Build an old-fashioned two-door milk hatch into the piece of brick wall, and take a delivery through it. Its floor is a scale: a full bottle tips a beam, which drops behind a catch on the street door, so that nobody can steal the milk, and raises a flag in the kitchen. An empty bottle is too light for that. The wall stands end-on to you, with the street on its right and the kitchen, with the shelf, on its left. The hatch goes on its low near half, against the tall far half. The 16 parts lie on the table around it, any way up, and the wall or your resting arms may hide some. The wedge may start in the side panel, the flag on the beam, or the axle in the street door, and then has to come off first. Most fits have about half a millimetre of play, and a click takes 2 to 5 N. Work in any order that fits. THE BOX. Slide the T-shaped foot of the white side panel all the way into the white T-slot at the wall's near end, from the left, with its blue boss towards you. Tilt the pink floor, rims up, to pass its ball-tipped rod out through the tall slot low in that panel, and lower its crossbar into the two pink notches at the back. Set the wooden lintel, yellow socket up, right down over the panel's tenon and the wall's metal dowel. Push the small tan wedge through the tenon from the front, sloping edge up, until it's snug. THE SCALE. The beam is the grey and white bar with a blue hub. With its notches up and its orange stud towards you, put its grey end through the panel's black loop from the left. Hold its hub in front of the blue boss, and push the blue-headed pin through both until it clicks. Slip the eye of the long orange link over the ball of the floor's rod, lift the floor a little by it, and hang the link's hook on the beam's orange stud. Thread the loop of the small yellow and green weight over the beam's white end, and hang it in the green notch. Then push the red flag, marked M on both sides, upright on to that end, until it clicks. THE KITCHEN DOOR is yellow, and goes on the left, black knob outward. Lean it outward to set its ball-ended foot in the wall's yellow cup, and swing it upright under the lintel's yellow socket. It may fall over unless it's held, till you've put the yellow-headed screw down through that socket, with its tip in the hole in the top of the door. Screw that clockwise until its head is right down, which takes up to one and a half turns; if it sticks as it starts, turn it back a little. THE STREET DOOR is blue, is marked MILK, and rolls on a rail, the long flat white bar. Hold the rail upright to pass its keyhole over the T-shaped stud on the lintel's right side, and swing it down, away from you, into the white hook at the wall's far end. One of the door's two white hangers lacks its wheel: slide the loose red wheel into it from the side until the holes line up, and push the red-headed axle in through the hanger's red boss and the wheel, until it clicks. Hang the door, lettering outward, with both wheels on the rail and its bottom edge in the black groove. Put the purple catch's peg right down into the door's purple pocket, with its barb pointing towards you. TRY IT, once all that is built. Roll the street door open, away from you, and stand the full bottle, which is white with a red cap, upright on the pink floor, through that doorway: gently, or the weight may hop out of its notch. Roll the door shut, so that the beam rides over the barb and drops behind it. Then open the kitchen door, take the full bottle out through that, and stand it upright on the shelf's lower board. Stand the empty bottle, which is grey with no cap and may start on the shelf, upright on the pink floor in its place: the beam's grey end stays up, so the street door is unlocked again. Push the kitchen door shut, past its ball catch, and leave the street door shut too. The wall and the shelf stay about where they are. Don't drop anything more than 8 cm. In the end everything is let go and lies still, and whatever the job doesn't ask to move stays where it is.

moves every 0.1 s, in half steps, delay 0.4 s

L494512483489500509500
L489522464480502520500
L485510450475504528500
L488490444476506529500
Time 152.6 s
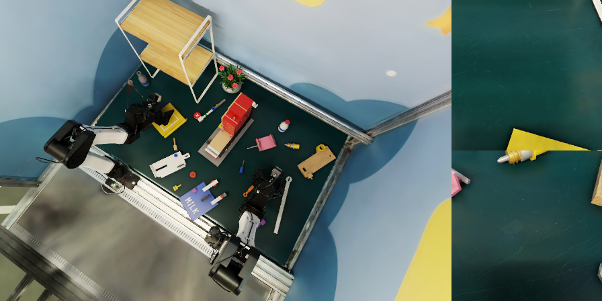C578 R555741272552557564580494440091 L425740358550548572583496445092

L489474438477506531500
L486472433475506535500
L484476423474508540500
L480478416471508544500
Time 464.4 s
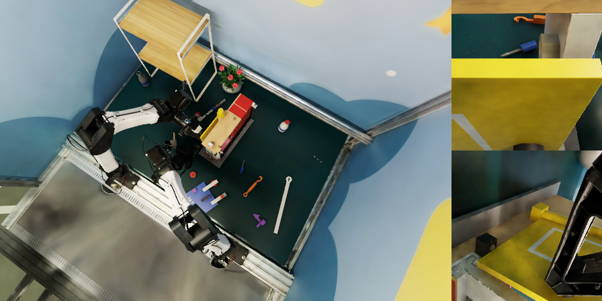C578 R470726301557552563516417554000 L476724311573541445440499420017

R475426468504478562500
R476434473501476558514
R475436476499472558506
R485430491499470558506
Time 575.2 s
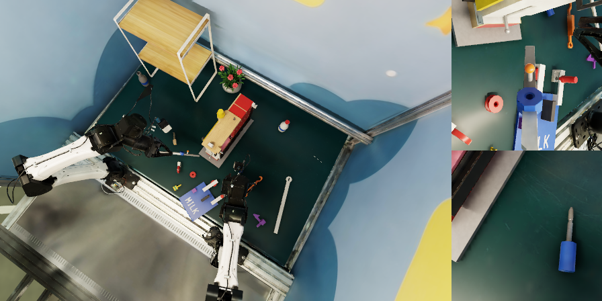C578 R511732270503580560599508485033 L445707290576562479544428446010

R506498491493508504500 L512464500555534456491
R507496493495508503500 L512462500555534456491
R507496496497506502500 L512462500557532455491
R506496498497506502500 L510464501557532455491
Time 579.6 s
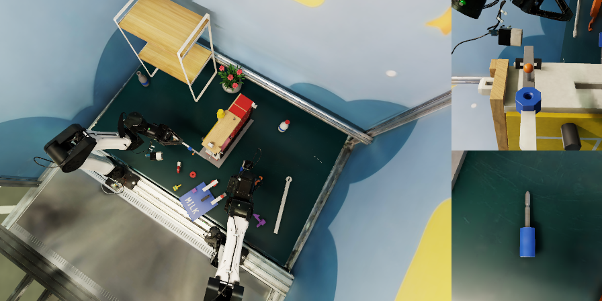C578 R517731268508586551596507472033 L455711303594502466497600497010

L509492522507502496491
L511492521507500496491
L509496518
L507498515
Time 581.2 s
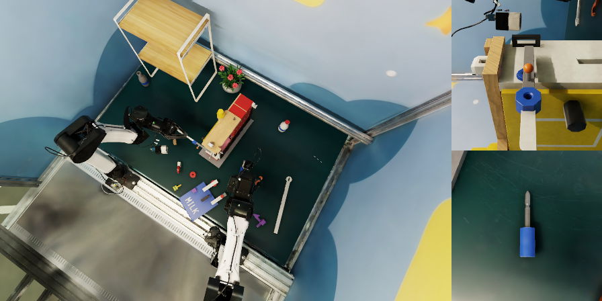C578 R517731268508586551596507472033 L459711310594501466499600500010

R509532551514500496500
R507532545512500497500
R505548535506502498500
R503546527
R502554525
R499544513
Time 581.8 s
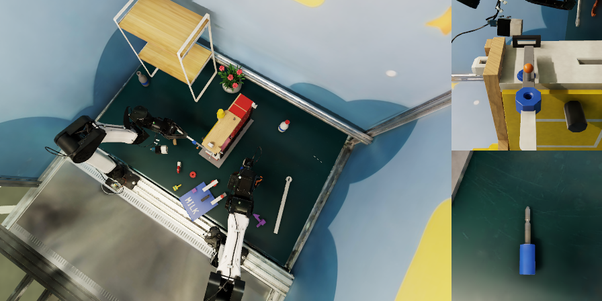C578 R518733272509584553596507472033 L459711310594501466499600500010

R497538507498500501500
R495532503
R493538500494500502500
R492538495492500503500
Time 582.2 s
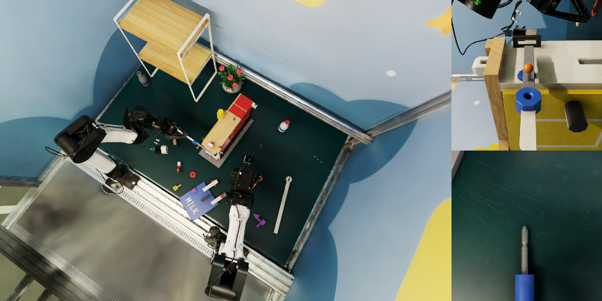C578 R519740277510583554596507471033 L459711310594501466499600501010

R491536494492500503500
R492532495494500502500
R492530495
R492530495494500502500
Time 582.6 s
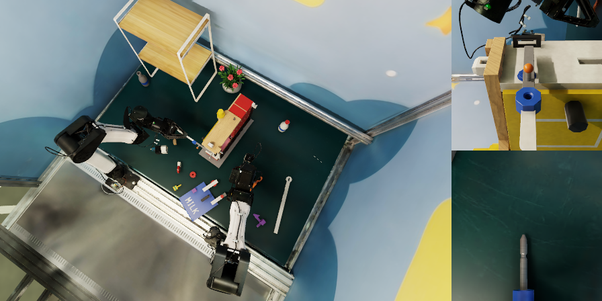C578 R520744279510583554596507471033 L459711310594501466499600501010

R493526493
R492522491
R492516491
R492514491
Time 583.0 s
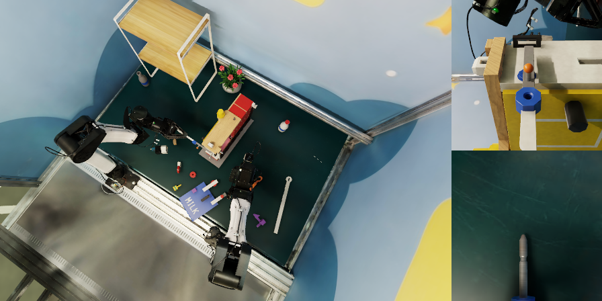C578 R520747279510584553596507471033 L459711310594501466499600501010

R492514491
R491514489
R492514488
R496512490
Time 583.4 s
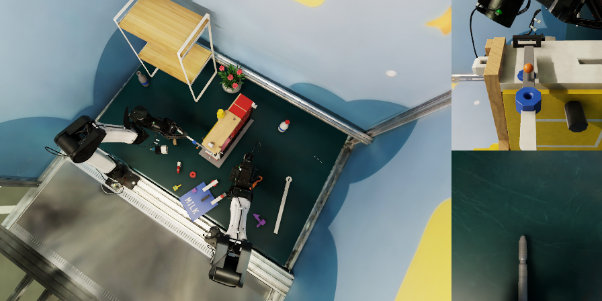C578 R520748279510585552595507471033 L459711310594501466499600501010

R498508494
R501504497
hold
hold
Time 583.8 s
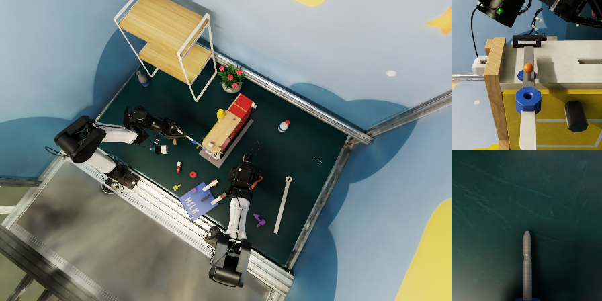C578 R519749279509585551596507471033 L459711310594501466499600501010

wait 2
R502500499500500500485
R504500500500500500485
R503500498500500500473
R502500499500500500481
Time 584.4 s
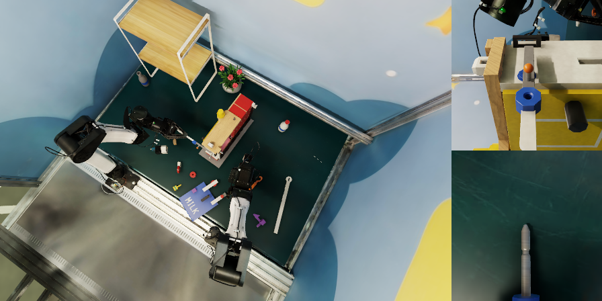C578 R519750278509586551595507471033 L459711310594501466499600501010

R500500500500500500487
R502500499500500500487
R502500499500500500487
hold
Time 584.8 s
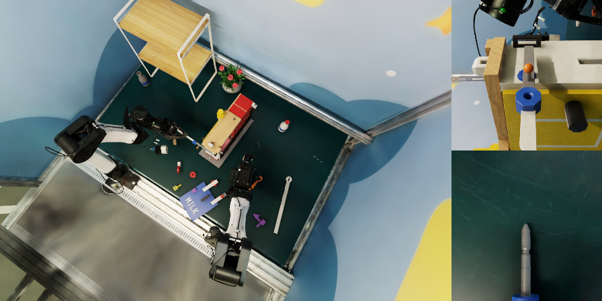C578 R519750278509586551595507471013 L459711310594501466499600501010

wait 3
R501478483493508500490
R500458467487516499490
R488434451490532492490
R478414450499544484490
R455400443507550477490
R449398431507556474490
R434398433504552473490
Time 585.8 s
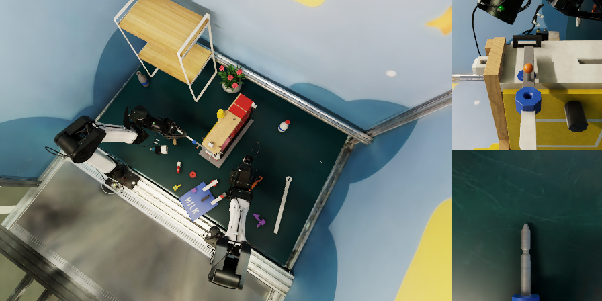C578 R519748275511587547594505467013 L459711310594501466499600501010

R428396442503546472490
R437412464499532477490
R453434478493524478490
R463452486488516481490
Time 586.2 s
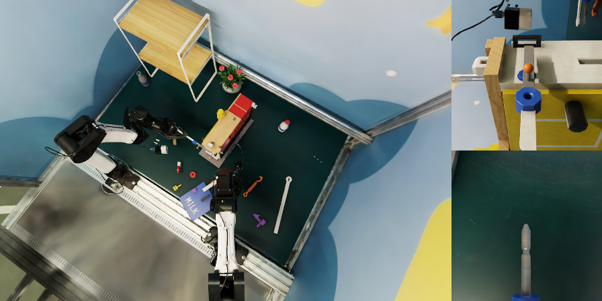C578 R507735268526584547589498454013 L459711310594501466499600501010

R475462490489510483490
R464460504492506484490
R460458516494506483490
R447456529494506480490
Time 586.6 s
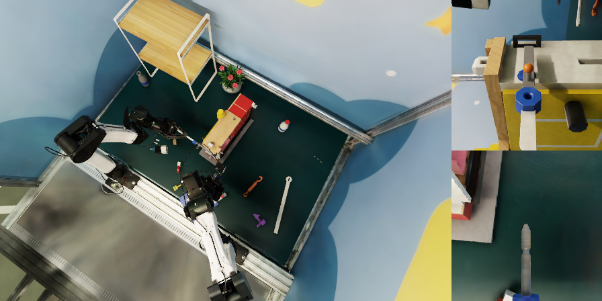C578 R491723266536582545585491448013 L459711310594501466499600501010

R461462520495506482490
R469466522498508482490
R477472524500510481490
R476474529502510480490
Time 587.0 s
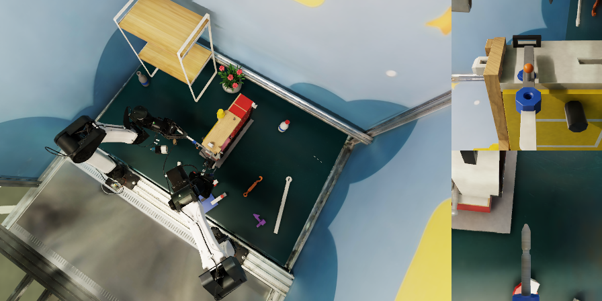C578 R482719269540582541584485448013 L459711310594501466499600501010

R479476527501508483490
R487476517502506485490
R494476513503506486490
R498478511503504486490
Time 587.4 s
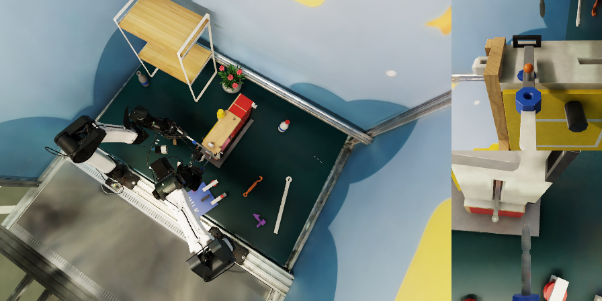C578 R474716274544581540583481447013 L459711310594501466499600501010

R496482509501504487490
R498482508501504487490
R498482508501502487490
R498482508501502487490
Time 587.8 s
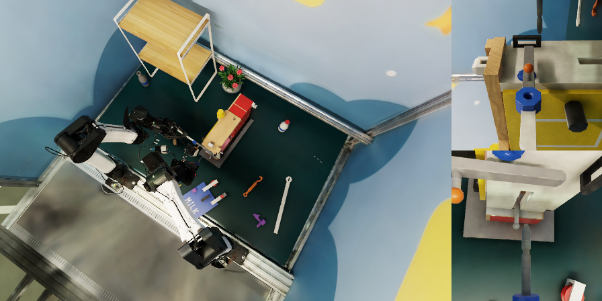C578 R469715280547579539581479445013 L459711310594501466499600501010

R500482507502502489490
R503482505501502490490
R507484500501502490490
R508484497501502490490
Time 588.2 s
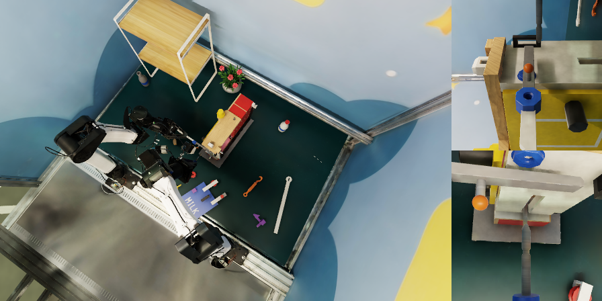C578 R467715281548579538580478444013 L459711310594501466499600501010

R510484496501502490490
R510484496501500490490
R508484497501500490490
R508486497501500490490
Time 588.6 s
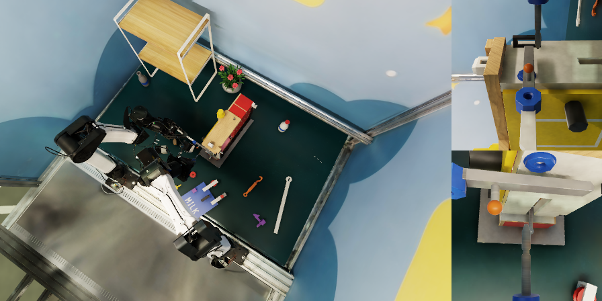C578 R465715283549578538580478443013 L459711310594501466499600501010

R506492498500500493490
R506496498
hold
hold
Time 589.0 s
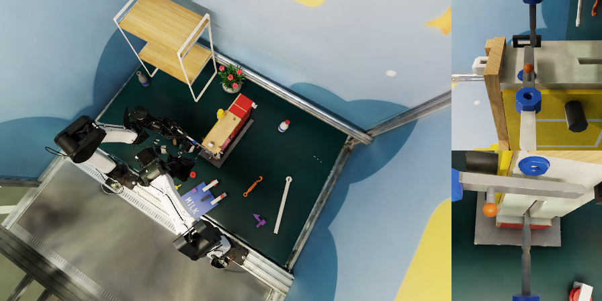C578 R466714283551577538579477443013 L459711310594501466499600501010

hold
hold
hold
L503500498
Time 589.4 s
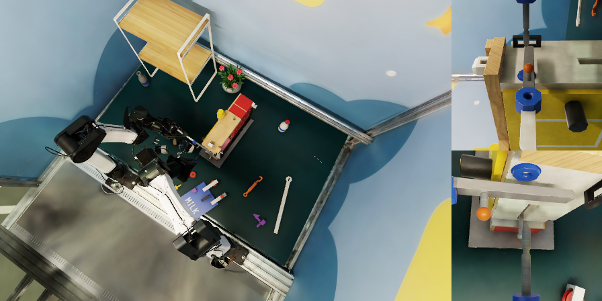C578 R467713282553576538578474443013 L459711310594501466499600501010

L510498496499500498491
L515498493
L515498493
L518494491498500497491
L518492491
L519492493
L513492494
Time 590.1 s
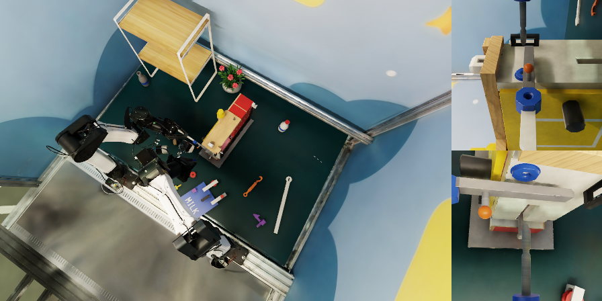C578 R467713282553576538578474443013 L460712310594501466499600500010

L508492497
L505494497
L505494497
L505494497
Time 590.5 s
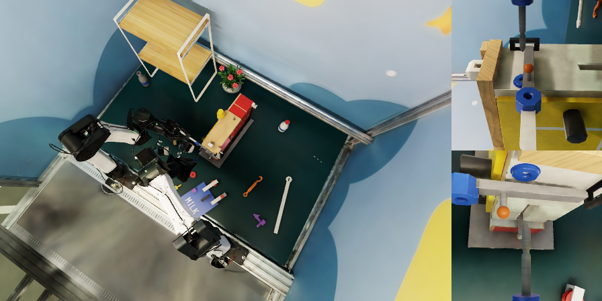C578 R467713282553576538578474443013 L462712309594501466499600499010

L503496498
hold
hold
hold
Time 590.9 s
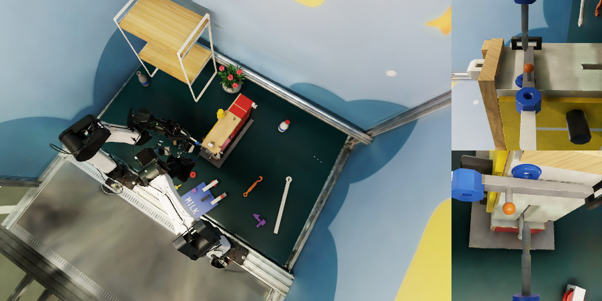C578 R467713282553576539578474443013 L462712309594500467499600499010

L500500500498498501491
L500500500
hold
hold
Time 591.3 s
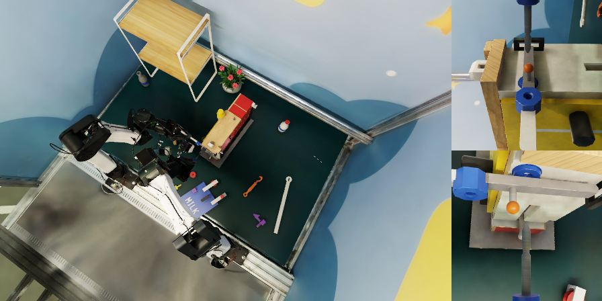C578 R467713283553576539578474443013 L463711309594500466500600499010

hold
hold
hold
hold
hold
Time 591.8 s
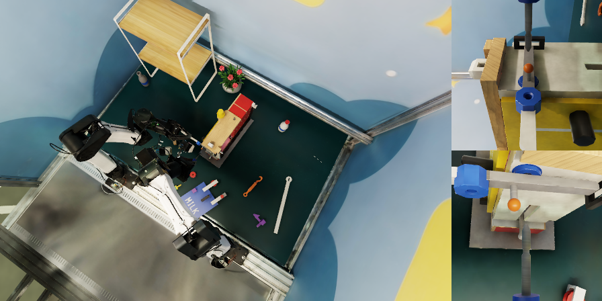C578 R467713283553576539578474443013 L463711309594500467500600499010

hold
hold
hold
hold
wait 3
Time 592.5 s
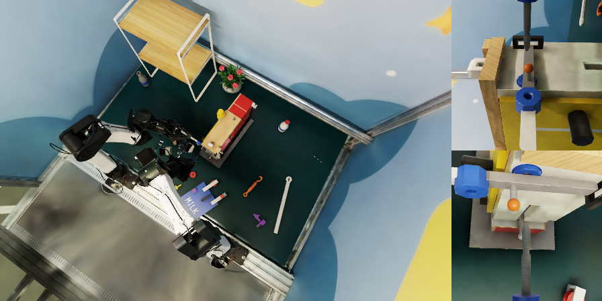C578 R467713283553576539578474443013 L463711309594500467499600498010

hold
hold
L505498497500498500491
L510498494
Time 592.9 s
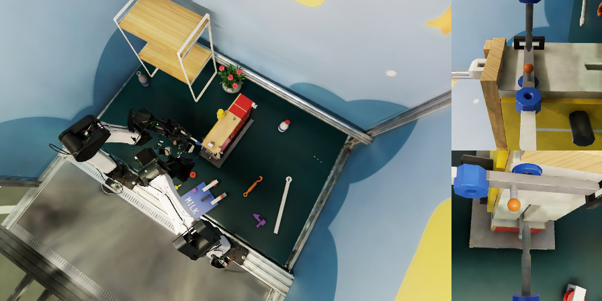C578 R466713283553576539578475443013 L463711309594500467500600498010

L510498496
L511500495
L512500497
L511500495
L512500497
L514498496
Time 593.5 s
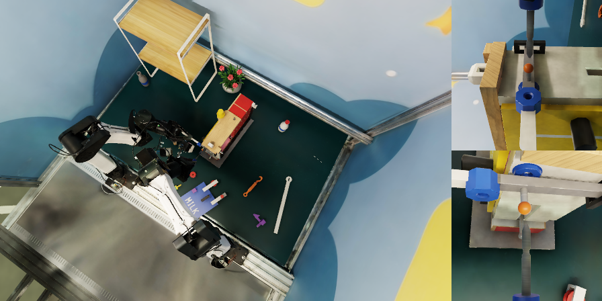C578 R466713282553576539578475443013 L464711307595500467499600498010

L512498497
L514498496
L516498495
L514496496
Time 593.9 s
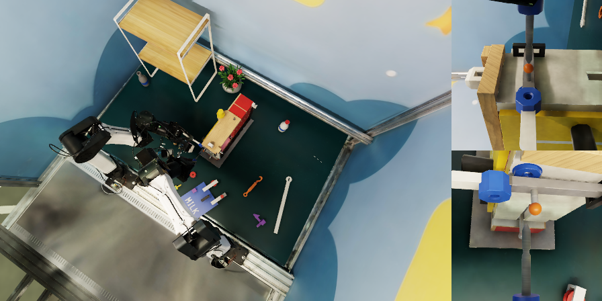C578 R466713282553576539578475443013 L466711306595500468499600498010

L516496495
L516496492
L515496493
L512496497
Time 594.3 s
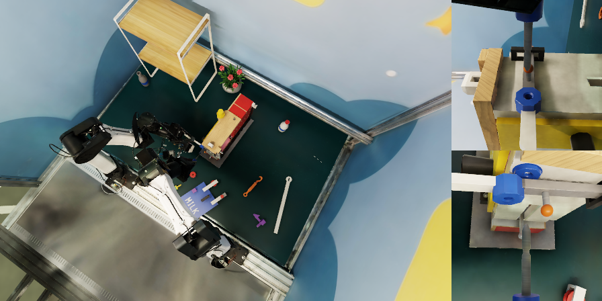C578 R466713282553576539578475443013 L467711305595500469499600498010

L509496499503504498491
L507496500503504498491
L507494500503504498491
L506494501505504497491
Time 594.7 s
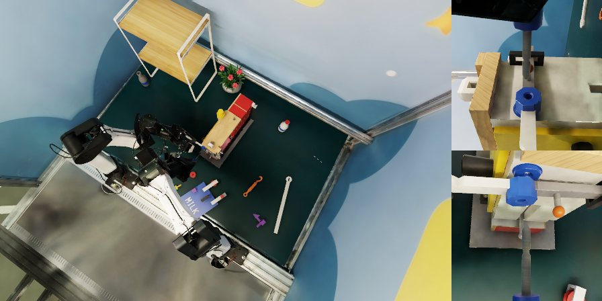C578 R466713282553576539578475443013 L469711304595501470498600497010

L506496501
hold
L501504502
L500506500
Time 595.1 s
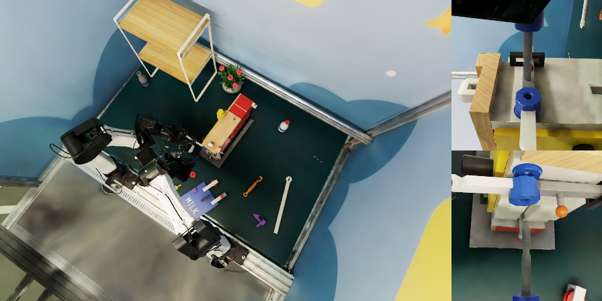C578 R466713282553576539578475443013 L469711304595501469499600498010

L500506500
hold
hold
hold
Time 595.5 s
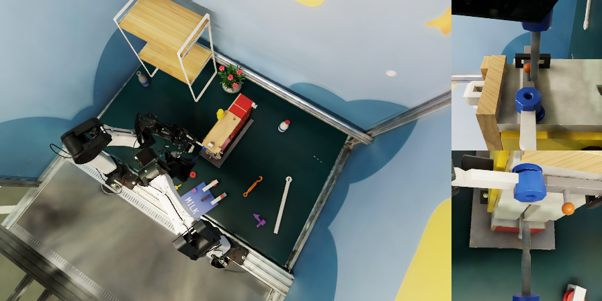C578 R466713282553576539578475443013 L469710304595500468500600499010

hold
hold
R503500505 L499498503
R508500509 L500498504499502498491
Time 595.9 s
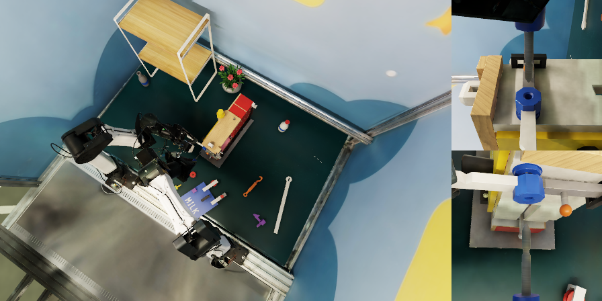C578 R466713282553576539578475443013 L470711304595500468499600499010

R509500514 L500498504499504498491
R511500517 L502496506
R512500519502500499490 L499492506499506498491
R508500516 L499492506
R503500512 L498494504
R501500509 L498496504
R501500509 L497498502
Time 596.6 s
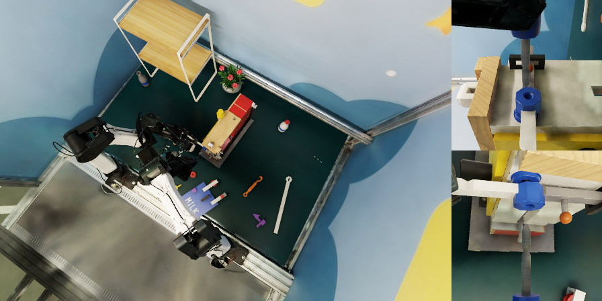C578 R468713284553576538578474443013 L470711304594500466500600500010

R501500509 L498498504
R502500506
R502500506
R500500504
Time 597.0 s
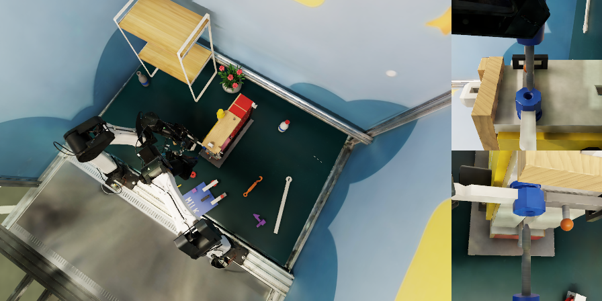C578 R468713284552576539578475443013 L470711304594500465500600500010

hold
hold
hold
hold
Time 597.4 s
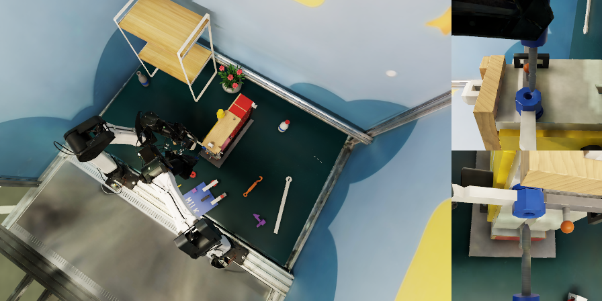C578 R468713285552576539579475443013 L470710304594499465500600499010

R504494502500502500490 L500502500
R505492504497504502490 L500504500501500502491
R506494501
R504500495
R504504491 L500506496
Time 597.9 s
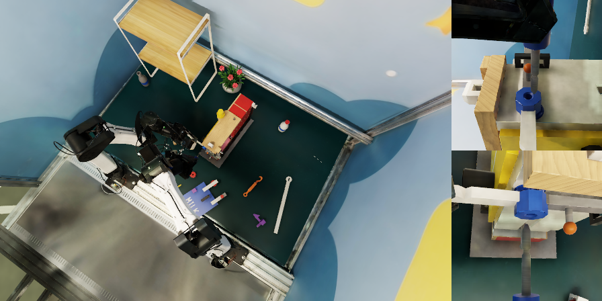C578 R468713285552576539579475443013 L470710304594499465500600499010

R504504491 L500506496
R502504492 L501506497
R503504493 L499504498
R500504496
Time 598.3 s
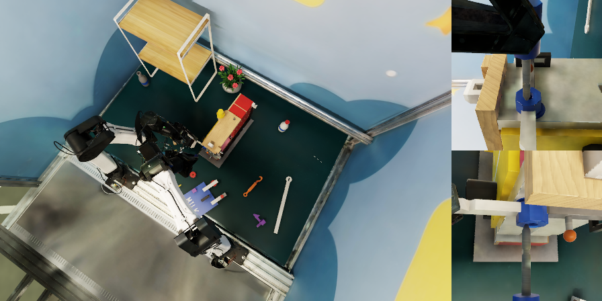C578 R468712287552576539578476442013 L470710305594499465501600499010

R498502497
hold
hold
hold
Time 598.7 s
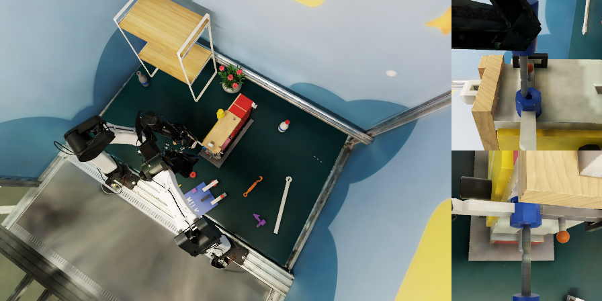C578 R469712286553576537578474443013 L470711304593500464500600499010

hold
hold
R497502499 L500496500
R494504499502498499490 L500494500
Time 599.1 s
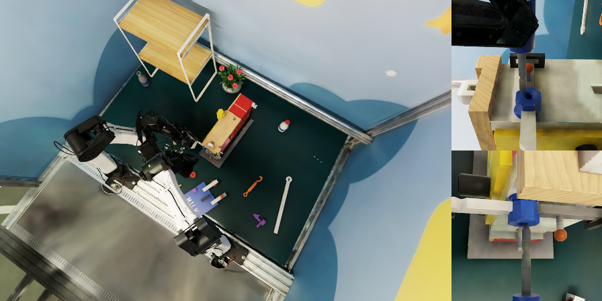C578 R469712286553577537578474443013 L470711304593500464499600499010

R494504499 L500494500
R497504499 L500494500
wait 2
R500504500
hold
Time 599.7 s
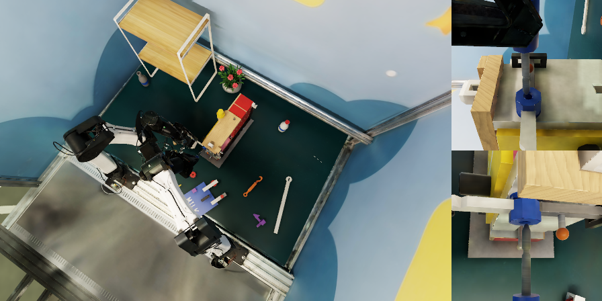C578 R469712286552577537578474443013 L470711304593500465500600499010

hold
hold
hold
hold
hold
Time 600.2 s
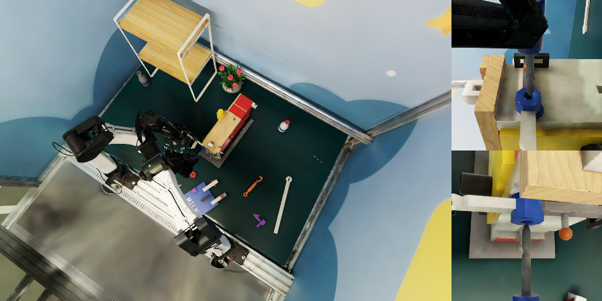C578 R469713286552577537578475443013 L470710304594500465500600499010

R500496500
R500496500
R500496500
R500496500
